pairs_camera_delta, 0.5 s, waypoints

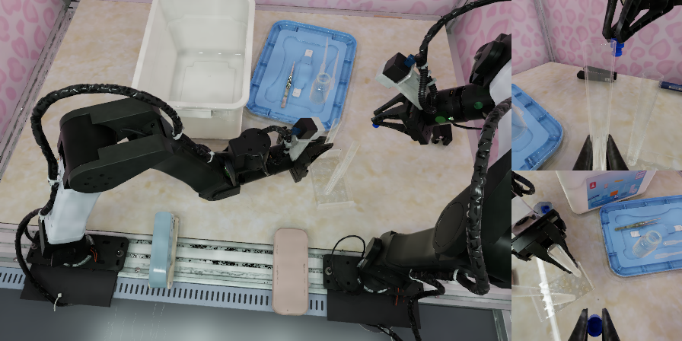R 233 -101 616, -64 2 76, 43 -82 38, 14. L 146 -56 687, 93 -30 24, 37 85 -38, 13. Camera 704, 0 -41 -91

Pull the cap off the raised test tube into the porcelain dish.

R: rotation rx=-0.2 ry=+0.4 rz=+0.4 grip=-14 | L: position x=-1 y=+8 z=+19 rotation rx=-0.1 ry=+0.0 rz=+0.1 grip=-13
